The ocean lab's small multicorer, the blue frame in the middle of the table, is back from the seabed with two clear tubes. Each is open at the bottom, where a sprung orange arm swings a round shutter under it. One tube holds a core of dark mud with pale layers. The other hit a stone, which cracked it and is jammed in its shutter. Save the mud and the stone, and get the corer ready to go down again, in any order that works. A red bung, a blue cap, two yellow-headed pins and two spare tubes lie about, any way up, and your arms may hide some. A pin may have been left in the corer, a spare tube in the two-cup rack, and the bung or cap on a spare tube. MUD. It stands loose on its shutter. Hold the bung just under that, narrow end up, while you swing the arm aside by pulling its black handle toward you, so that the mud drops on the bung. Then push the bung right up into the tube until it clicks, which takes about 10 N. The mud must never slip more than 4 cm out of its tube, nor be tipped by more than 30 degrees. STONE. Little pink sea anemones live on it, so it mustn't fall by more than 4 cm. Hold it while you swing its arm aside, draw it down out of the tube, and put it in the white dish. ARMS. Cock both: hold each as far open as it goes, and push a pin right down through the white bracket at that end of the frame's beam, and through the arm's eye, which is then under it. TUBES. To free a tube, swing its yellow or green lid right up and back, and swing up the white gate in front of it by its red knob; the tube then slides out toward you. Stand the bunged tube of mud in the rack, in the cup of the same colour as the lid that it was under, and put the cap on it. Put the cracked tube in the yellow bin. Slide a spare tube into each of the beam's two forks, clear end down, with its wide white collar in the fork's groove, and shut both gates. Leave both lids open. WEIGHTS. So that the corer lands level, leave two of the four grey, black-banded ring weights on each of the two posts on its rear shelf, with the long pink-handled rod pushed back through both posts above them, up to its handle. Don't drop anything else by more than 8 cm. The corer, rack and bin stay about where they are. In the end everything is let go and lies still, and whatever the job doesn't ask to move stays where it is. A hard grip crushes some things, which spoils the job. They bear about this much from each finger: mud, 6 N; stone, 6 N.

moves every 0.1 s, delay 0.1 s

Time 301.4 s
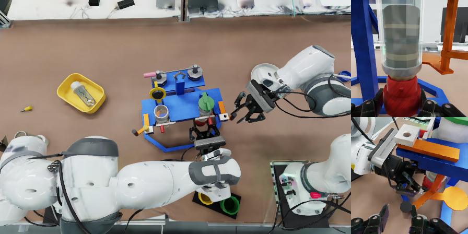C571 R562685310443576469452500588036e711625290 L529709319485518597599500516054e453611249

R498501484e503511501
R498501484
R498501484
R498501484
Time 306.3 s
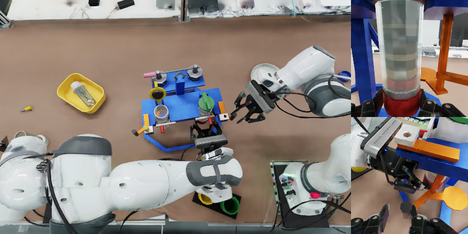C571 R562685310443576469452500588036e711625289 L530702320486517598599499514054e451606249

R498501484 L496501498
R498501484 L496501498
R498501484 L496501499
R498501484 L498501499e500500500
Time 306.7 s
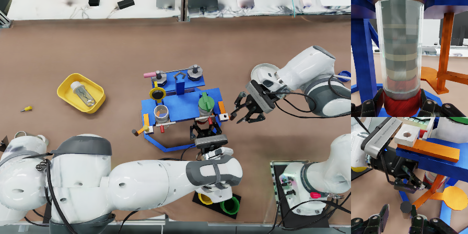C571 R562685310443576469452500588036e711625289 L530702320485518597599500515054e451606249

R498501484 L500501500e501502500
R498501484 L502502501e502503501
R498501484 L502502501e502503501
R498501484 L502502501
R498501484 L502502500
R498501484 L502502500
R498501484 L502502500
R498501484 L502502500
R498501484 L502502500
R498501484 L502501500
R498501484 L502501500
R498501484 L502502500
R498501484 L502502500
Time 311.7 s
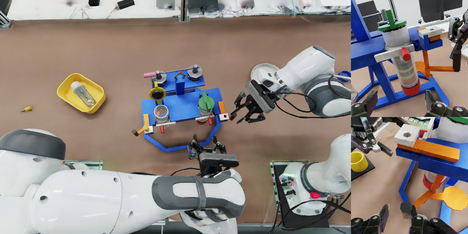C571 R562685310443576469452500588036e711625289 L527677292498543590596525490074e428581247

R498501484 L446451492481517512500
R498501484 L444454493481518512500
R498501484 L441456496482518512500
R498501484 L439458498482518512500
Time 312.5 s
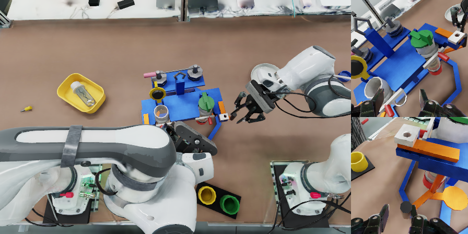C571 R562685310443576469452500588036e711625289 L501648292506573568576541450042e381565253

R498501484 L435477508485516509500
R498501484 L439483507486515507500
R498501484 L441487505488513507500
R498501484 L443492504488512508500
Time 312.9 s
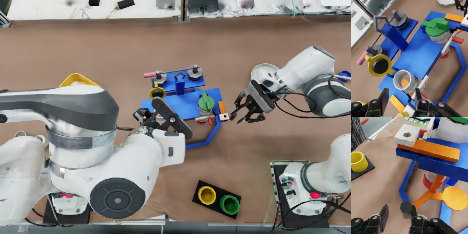C571 R562685310443576469452500588036e711625289 L485639297508582557563540434041e361567256

R498501484 L444494503489512508500
R498501484 L445495503489512507500
R498501484 L458499499491509505500
R498501484 L457501500491509504500
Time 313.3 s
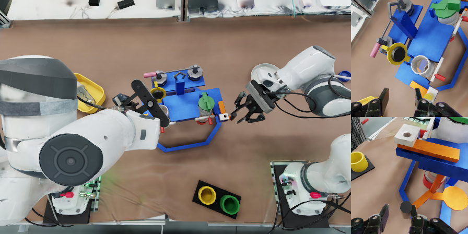C571 R562685310443576469452500588036e711625289 L471634302505587550553540425041e349571258

R498501484 L455502501491510505500
R498501484 L451502504490510506500
R498501484 L460504500491508504500
R498501484 L460505501491508503500
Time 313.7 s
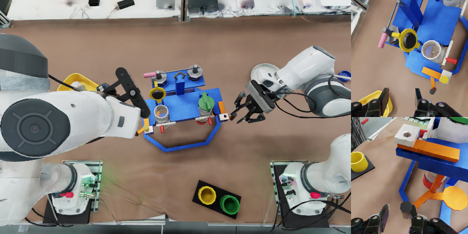C571 R562685310443576469452500588036e711625289 L460631306502590544545538419041e340575260

R498501484 L458506501491509504500
R498501484 L453507504491510505500
R498501484 L463508501492508503500
R498501484 L462509502493508502500
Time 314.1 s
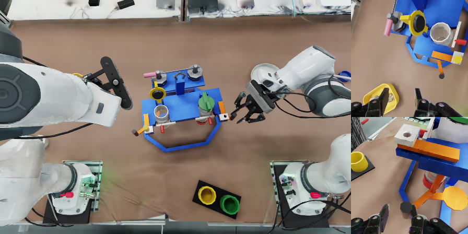C571 R562685310443576469452500588036e711625289 L449630310499592538537536414041e333580262

R498501484 L459510503493508503500
R498501484 L454511506493509504500
R498501484 L463511505494507502500
R498501484 L462512508495507502500
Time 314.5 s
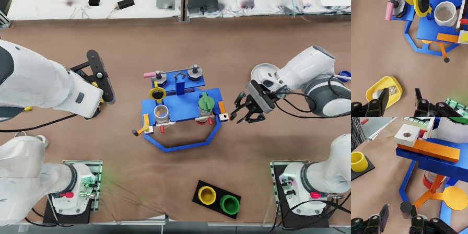C571 R562685310443576469452500588036e711625289 L438629312497595532530531410041e327585263

R498501484 L459513511496507503500
R498501484 L453514515496507504500
R498501484 L462514513498506503500
R498501484 L461515514498506502500
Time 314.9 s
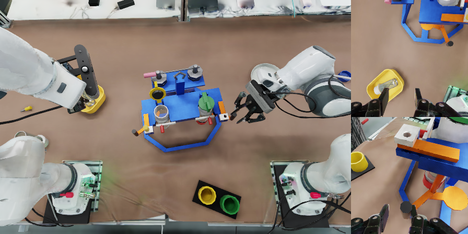C571 R562685310443576469452500588036e711625289 L427630316494596526524527407041e322590264

R498501484 L459516515499506503500
R498501484 L454518517499507504500
R498501484 L465517513499505503500
R498501484 L464519513499505502500
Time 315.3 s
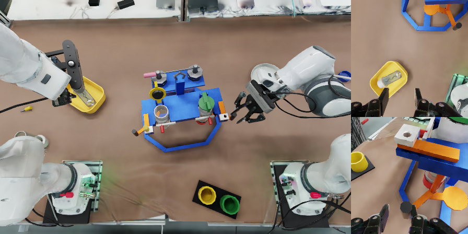C571 R562685310443576469452500588036e711625289 L416631320490597523518525405041e317594263

R498501484 L462521514499505503500
R498501484 L457522516499506504500
R498501484 L466521512499505502500
R498501484 L466522511499505502500
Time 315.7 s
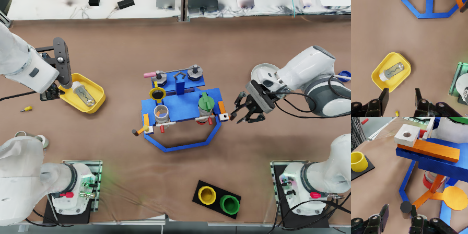C571 R562685310443576469452500588036e711625289 L405634325487597521514522404041e314599262

R498501484 L464524512499505502500
R498501484 L459526514499505504500
R498501484 L468524511500505502500
R498501484 L468525511500504502500
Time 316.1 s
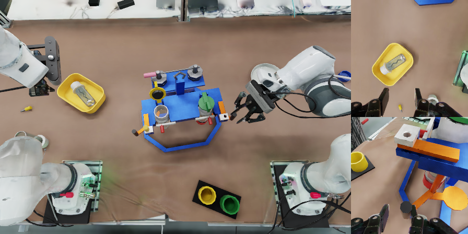C571 R562685310443576469452500588036e711625289 L394637329483597518511520403041e311603260

R498501484 L466527511500504502500
R498501484 L461529513500504503500
R498501484 L471526510500504502500
R498501484 L471528509500504502500
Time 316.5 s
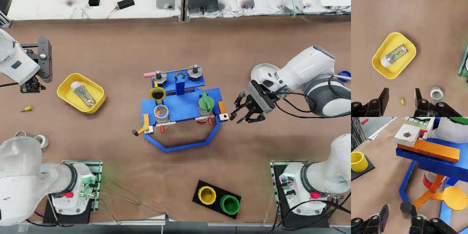C571 R562685310443576469452500588036e711625289 L383641333480597515510518402041e308608257

R498501484 L470530510500504502500
R498501484 L465532512500504503500
R498501484 L474529508500504502500
R498501484 L474530508500503502500e489525486
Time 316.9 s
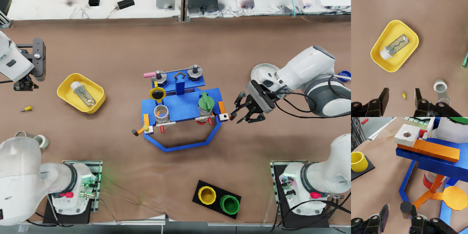C571 R562685310443576469452500588036e711625289 L373646337477596513508515401041e306611254

R498501484 L472532508501503503500e491524484
R498501484 L467535510501503504500
R498501484 L477530508501503502500
R498501484 L478532508501503501500
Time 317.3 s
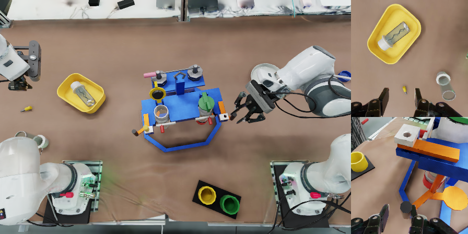C571 R562685310443576469452500588036e711625289 L362652339472596509509512401041e305614250

R498501484 L478533511502503501500e494520485
R498501484 L475537513502503502500e494519484
R498501484 L483533509502503501500
R498501484 L482534508502503501500
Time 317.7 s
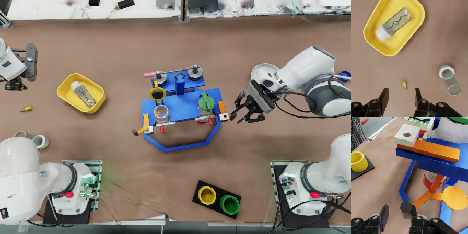C571 R562685310443576469452500588036e711625289 L352658342470595507510510401041e305615247

R498501484 L481535509502502502500
R498501484 L477538511501502503500e497513488
R498501484 L486533509502503501500e497511491
R498501484 L486534509501502501500
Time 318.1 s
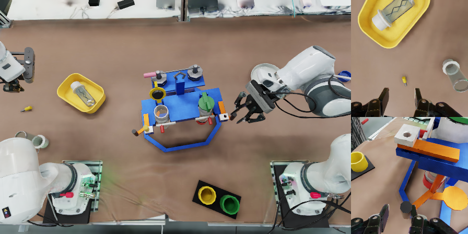C571 R562685310443576469452500588036e711625289 L343666345468595504512508401041e304617243

R498501484 L482535509501502503500
R498501484 L478538510501501504500
R498501484 L486533508501502504500
R498501484 L486534507501501503500
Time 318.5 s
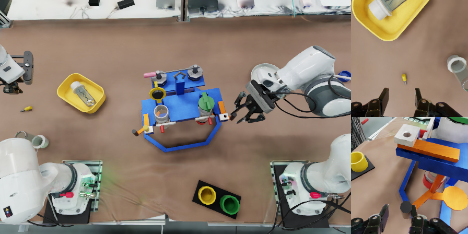C571 R562685310443576469452500588036e711625289 L334674346466594501515507401041e304619242

R498501484 L484535508500501504500
R498501484 L479538509500500504500
R498501484 L486532508500501503500
R498501484 L485532508500500503500e501497503
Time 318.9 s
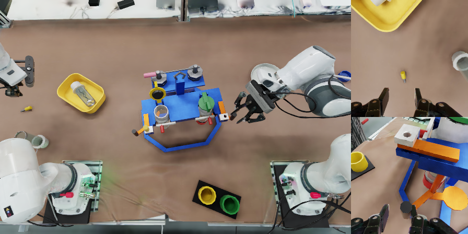C571 R562685310443576469452500588036e711625289 L327683347463593498518505402041e303620241

R498501484 L483533509500500503500e501495505
R498501484 L479538509499499504500
R498501484 L486530508499500504500
R498501484 L486532508499499504500
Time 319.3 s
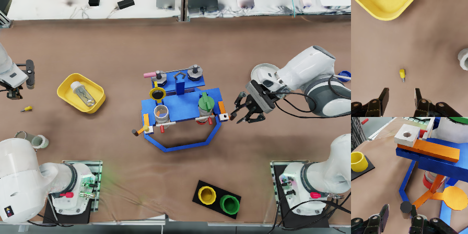C571 R562685310443576469452500588036e711625289 L319692347462592494523503403041e303620242

R498501484 L486534509500499504500
R498501484 L487535510500499503500
R498501484 L488540510499498503500
R498501484 L489541511499497503500
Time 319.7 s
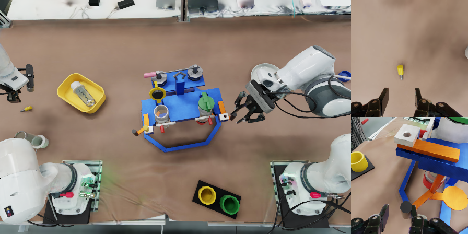C571 R562685310443576469452500588036e711625289 L310700347460591489527500404041e303620243

R498501484 L496533513500498503500
R498501484 L499531513501498502500e497501521
R498501484 L500527513501499502500e498500519
R498501484 L501524512501500503500
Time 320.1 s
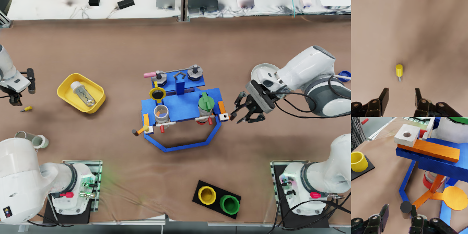C571 R562685310443576469452500588036e711625289 L305709347461591485532498405041e302622245

R498501484 L502522510501501503500
R498501484 L505521510502501503500
R498501484 L507520510502501503500
R498501484 L509518511503502502500
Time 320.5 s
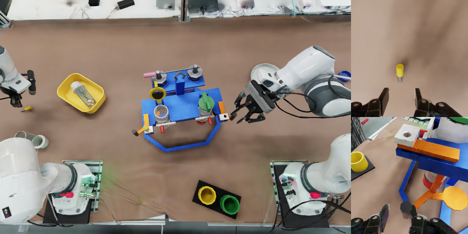C571 R562685310443576469452500588036e711625289 L301713346460590482534497406041e302622247

R498501484 L511517511503503502500
R498501484 L511516511503503502500
R498501484 L511516510503503502500
R498501484 L511517510503503501500
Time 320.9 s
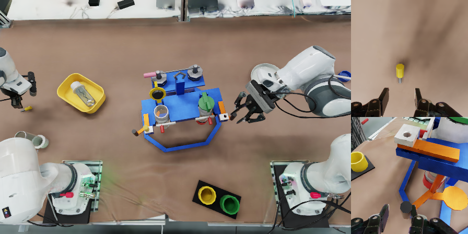C571 R562685310443576469452500588036e711625289 L300715346459590482534497406041e302622247

R498501484 L512516510503503501500
R498501484 L514514511503503501500
R498501484 L515512511503503501500
R498501484 L516510512503503501500
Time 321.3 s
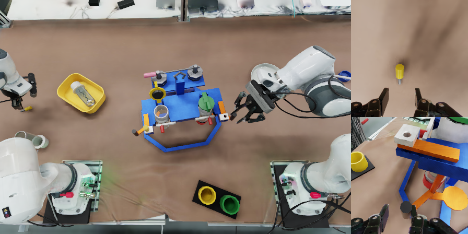C571 R562685310443576469452500588036e711625289 L299717346460590482535497406041e302623247

R498501484 L516509512503503501500
R498501484 L516509512503503501500
R498501484 L516509512503503501500
R498501484 L516509512503503501500
R498501484 L515509510503503501500
R498501484 L513507506502502501500
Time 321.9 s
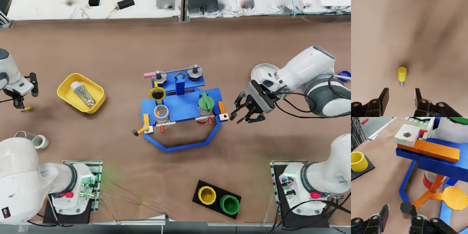C571 R562685310443576469452500588036e711625289 L301718348458590484533499406041e302623249

R498501484 L509504502
R498501484 L505502499
R498501484 L503501497
R498501484 L502501497
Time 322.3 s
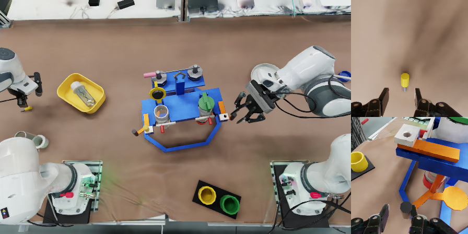C571 R562685310443576469452500588036e711625289 L303719350457589485532499405041e301623250

R498501484 L502501496
R498501484 L502501496
R498501484 L503501496
R498501484 L503501496
R498501484 L503501496
R498501484 L502501496
R498501484 L502501496
R498501484 L502501496
R498501484 L502501496
R498501484 L501501496
R498501484 L501501497
R498501484 L501500498
R498501484
R498501484
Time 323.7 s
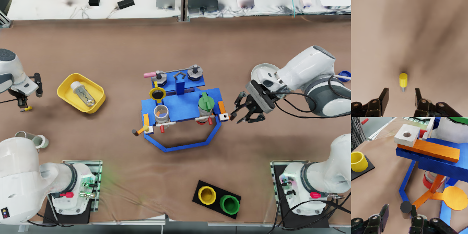C571 R562685310443576469452500588036e711625289 L303719349457589485532499405041e301623250

R498501484 L498510499501502499500
R498501484 L495519498501503499500
R498501484 L495520498500503498500
R498501484 L495522497500502498500
R498501484 L494519498
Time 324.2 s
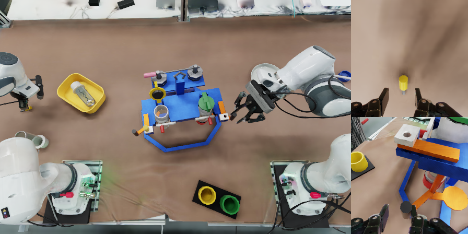C571 R562685310443576469452500588036e711625289 L301724348456589486531500405041e301624249

R498501484 L494518499
R498501484 L496515500500502497500
R498501484 L496513501500501497500
R498501484 L496512501500501497500
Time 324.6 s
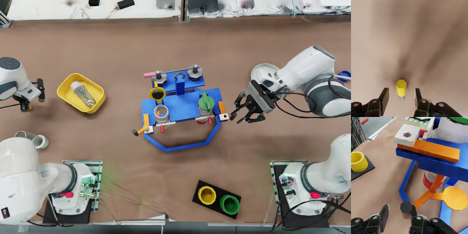C571 R562685310443576469452500588036e711625289 L300728347456589486530501405041e301625249

R498501484 L495511502
R498501484 L495512502e498508500
R498501484 L494512502e498508500
R498501484 L493511503
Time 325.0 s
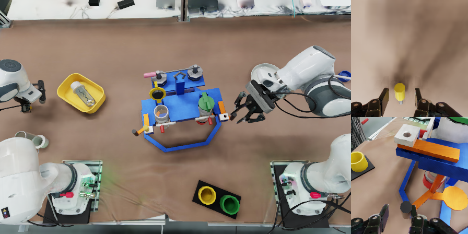C571 R562685310443576469452500588036e711625289 L299731346456589487530501405041e301626248

R498501484 L493507503
R498501484 L494505504
R498501484 L495503504
R498501484 L495503504
